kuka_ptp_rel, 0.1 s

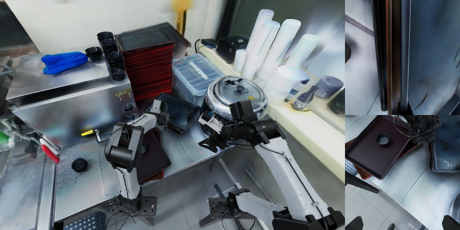R joints 16 63 75 -69 -30 -37, 219 -80 293, 32 62 -72, 89 -46 -1, 86. L joints -14 105 69 -18 10 -78, 444 94 96, 52 -30 -80, 70 -39 61, 2. Camera -122 64 829, 65 -1 -76, 1 -100 2

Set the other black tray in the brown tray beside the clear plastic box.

R: GRIP(87.0)
L: PTP_REL {A1 0.25, A2 0.37, A3 -0.48, A4 0.58, A5 -0.03, A6 -0.14}
L: GRIP(0.0)
